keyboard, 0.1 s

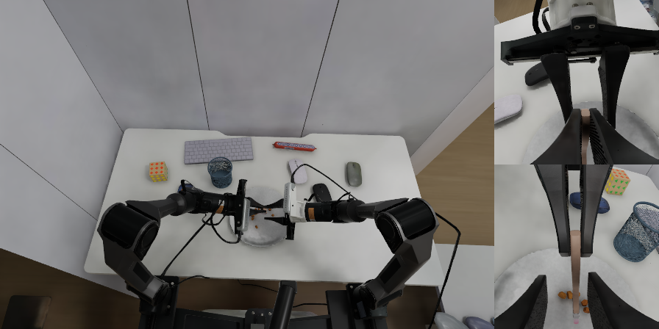R 73 891 341, -88 45 16, 5 -25 97, 30. L 48 858 340, 89 46 6, -8 27 -96, 5. Camera 1029, 0 86 50, 100 0 0

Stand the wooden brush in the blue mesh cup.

R> a1 f1 x8 L> x5
